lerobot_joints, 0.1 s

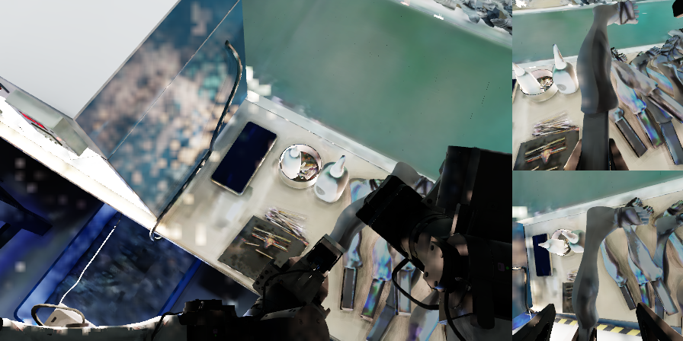R joints 18 97 93 -59 -7 29, 387 -80 227, 41 26 -88, -9 -94 -32, 79. L joints -55 84 41 4 -36 -25, 298 -22 139, 84 -17 -51, -21 -98 -2, 23. Camera 150 0 756, 35 20 -91, 50 -87 0
{"right_j1.pos": 18.3, "right_j2.pos": 96.9, "right_j3.pos": 93.5, "right_j4.pos": -58.5, "right_j5.pos": -6.9, "right_j6.pos": 29.3, "right_grip.pos": 83, "left_j1.pos": -54.7, "left_j2.pos": 84.1, "left_j3.pos": 40.9, "left_j4.pos": 3.7, "left_j5.pos": -35.9, "left_j6.pos": -24.8, "left_grip.pos": 24}

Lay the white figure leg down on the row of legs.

{"right_j1.pos": 18.3, "right_j2.pos": 96.9, "right_j3.pos": 93.5, "right_j4.pos": -58.6, "right_j5.pos": -6.9, "right_j6.pos": 29.3, "right_grip.pos": 84, "left_j1.pos": -55.9, "left_j2.pos": 86.4, "left_j3.pos": 44.0, "left_j4.pos": 3.4, "left_j5.pos": -38.9, "left_j6.pos": -26.6, "left_grip.pos": 0}
